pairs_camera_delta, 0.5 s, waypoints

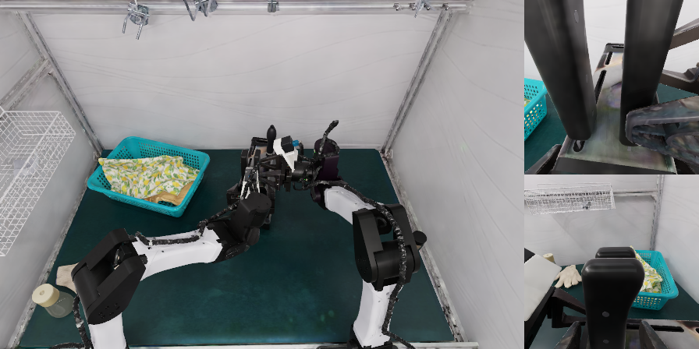R -8 -14 829, -100 -6 7, 9 -73 68, 48. L -27 38 859, 4 -57 82, 100 5 -2, 86. Camera 878, 1 -65 -76

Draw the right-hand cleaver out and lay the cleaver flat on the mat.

R: position x=-10 y=+3 z=+1 rotation rx=+0.4 ry=-0.8 rz=-1.1 grip=+1 | L: position x=+0 y=+0 z=+0 grip=-5
